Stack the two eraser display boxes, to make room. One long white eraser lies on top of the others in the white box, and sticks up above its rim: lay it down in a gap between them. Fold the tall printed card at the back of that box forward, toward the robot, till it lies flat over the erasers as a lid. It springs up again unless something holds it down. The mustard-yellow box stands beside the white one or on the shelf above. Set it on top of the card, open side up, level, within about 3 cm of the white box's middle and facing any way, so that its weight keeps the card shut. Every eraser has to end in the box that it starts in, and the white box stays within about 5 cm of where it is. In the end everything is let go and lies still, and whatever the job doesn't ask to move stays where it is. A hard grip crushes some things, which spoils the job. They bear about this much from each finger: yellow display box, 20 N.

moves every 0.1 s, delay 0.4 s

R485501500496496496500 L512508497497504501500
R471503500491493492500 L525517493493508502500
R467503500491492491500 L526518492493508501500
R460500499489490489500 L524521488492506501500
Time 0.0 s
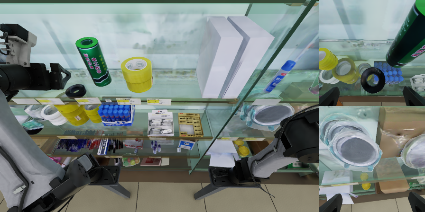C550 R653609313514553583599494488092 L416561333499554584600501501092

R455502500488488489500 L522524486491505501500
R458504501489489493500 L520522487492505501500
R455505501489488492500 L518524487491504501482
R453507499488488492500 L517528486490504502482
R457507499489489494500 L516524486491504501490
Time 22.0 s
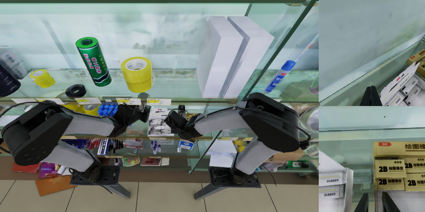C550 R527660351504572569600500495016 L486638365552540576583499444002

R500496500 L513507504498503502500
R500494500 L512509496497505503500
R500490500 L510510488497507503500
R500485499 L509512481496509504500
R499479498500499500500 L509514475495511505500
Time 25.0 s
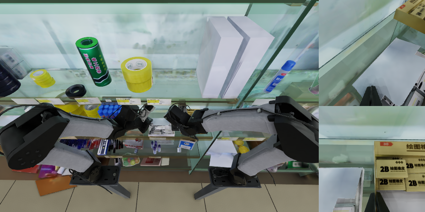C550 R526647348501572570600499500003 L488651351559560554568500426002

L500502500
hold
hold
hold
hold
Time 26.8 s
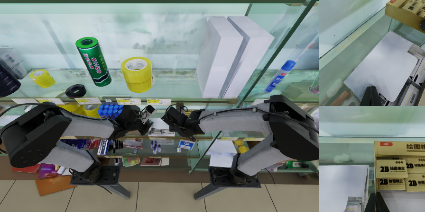C550 R520648347498572569600502501003 L489653349560563550564499423002

R467503494499502498500 L461503478496499503500
R469504494499502498500 L460504475495498503500
R473505495500502497500 L463504474495498504500
R475507495499502497500 L465504475495498503500
R483508495499502497500 L461503476495496504500
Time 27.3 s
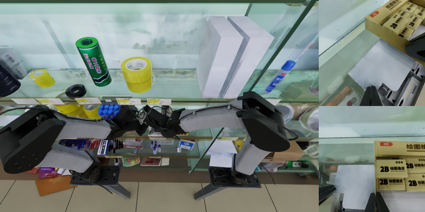C550 R501647346494571570600507502003 L482653346558565550566499425002

R490508496499502497500 L457502476494493504500
R495507496499502497500 L458501477494492505500
R498506497499502497500 L469505479494495504500
R499506497 L473509482493495505500
R500507496 L476507487493495504500
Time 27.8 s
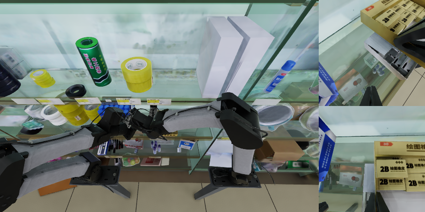C550 R489648345493571570600507502003 L467651340552568552572498431002

R501508496 L477502491495494503500
R501508496 L482496495498495502500
R501507497 L487491498500496501500
R501506497 L493489501
R501506497 L494489503503498500500
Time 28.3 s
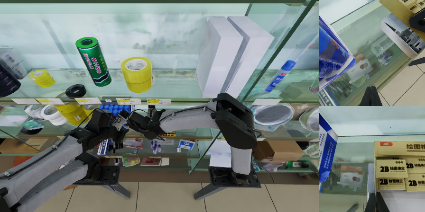C550 R488649345494571571600506502003 L455652335541575552580498440002

R501506497 L494489504503498500500
R501507497 L492488505503497500500
R502507497 L492487507504497500500
R503505497 L493488506504497500500
R503503498 L496489505504498499500
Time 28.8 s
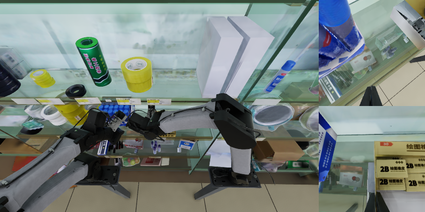C550 R488649345495571571600506502003 L450653333537578550583497444002

R503503498 L498489505504499499500
R503504498 L499488506505500499500
R503504498 L501488506505501499500
R503503498 L501488506505501499500
R502503498 L501488506505500499500
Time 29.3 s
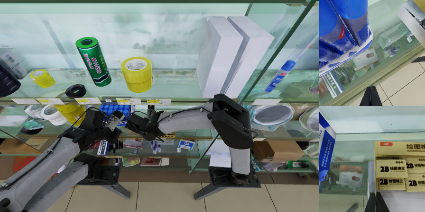C550 R487650345495571570600506501003 L448652333534580550585498447002

R502503499 L501490505505500499500
R502503499 L501494503503500499500
R501502500 L501498502
hold
L501498502
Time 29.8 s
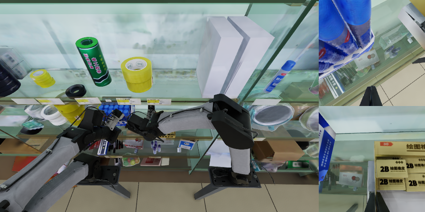C550 R488650345496571570600505501003 L447650334534578553585499447002

L501498502
L501498502
L501499502
L501499501
L501499501
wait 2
R500500500500499499537 L500499501501500499538
R500500500500499499537 L500499501501500499538
R500498500499499499520 L500500500500500500520
R500496499
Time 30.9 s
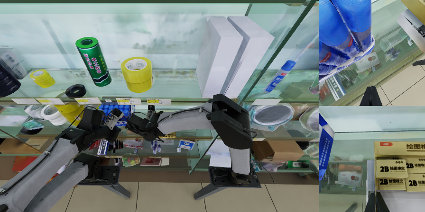C550 R488651345496571570600505500003 L448649335534577554585500447002

R500490499
R499483499
R498476498
R498470497498498501500
R502468491495494502500
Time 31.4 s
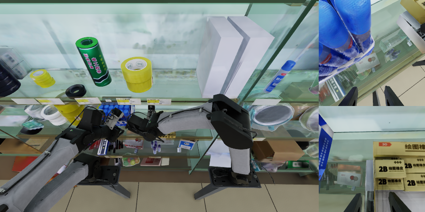C550 R488650344497571570600503500039 L448649335535576555585499447040

R505467485492490502500
R508469476489485502500
R509475472488483501500
R511485471488483499500
R510494471489485498500
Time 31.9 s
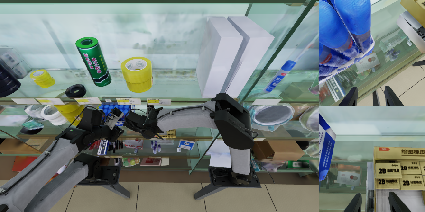C550 R488643343496573568600503504039 L448649335535576555585499447040

R508498472490487498500
R506498474491489499500
R505495478492490501500
R505494480493491501500
R505493481493492502500
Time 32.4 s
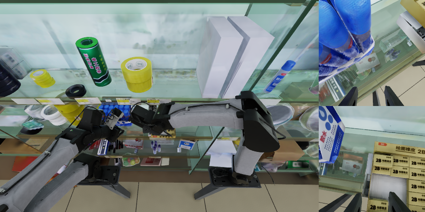C550 R492638336489579560599502517039 L448649335535576555585499447040

R504494481493492502500
R504495482494492501500
R503495485495493501500
R502495487495494502500
R502495489496495502500
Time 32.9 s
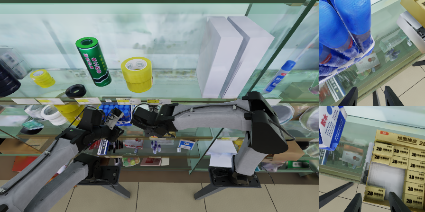C550 R493638333486582555598502521039 L448649335535576555585499447040

R502494490496495503500
R502494490497496503500
R502494490497496503500
R499494493497497503500
R498497495498497502500
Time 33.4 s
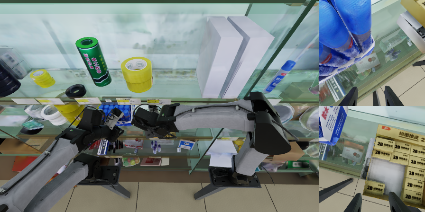C550 R493638331486583554597501524039 L448649335534576555585500447040

R499501497
R500502499
hold
hold
hold
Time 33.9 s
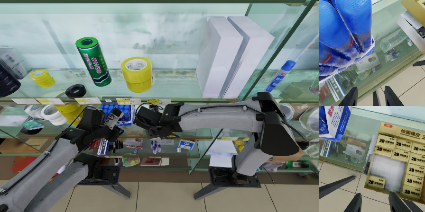C550 R494637329482584550596504527039 L448649335534576555585500447040

hold
hold
hold
hold
hold
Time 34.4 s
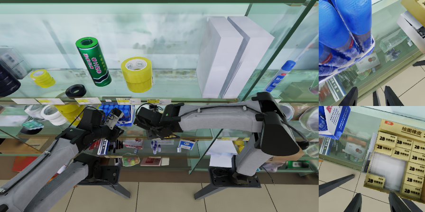C550 R494637328482585550596504528039 L448649335534576555585500447040

hold
hold
hold
hold
hold
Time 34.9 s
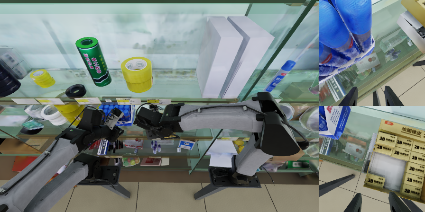C550 R494637328482585550596504528039 L448649335534576555585500447040

hold
hold
hold
hold
hold
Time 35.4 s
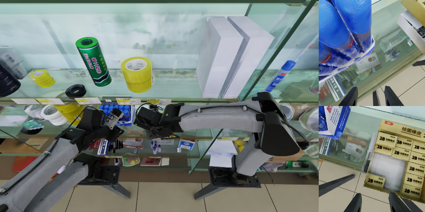C550 R494637328482585550596504528039 L448649335534576555585500447040

done
